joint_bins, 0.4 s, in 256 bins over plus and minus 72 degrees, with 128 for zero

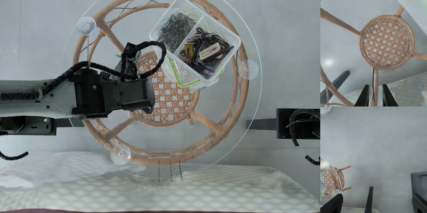R joints -12 76 98 -84 -6 -12, 271 -442 317, 48 0 -88, 1 -100 0, 94. L joints -82 96 51 -33 -17 -59, 94 103 24, 32 -13 -94, -35 -93 1, 18. Camera -9 4 704, 7 2 -100, 1 -100 -2

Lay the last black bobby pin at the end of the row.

128 128 128 128 128 128 255 128 132 128 128 128 128 53
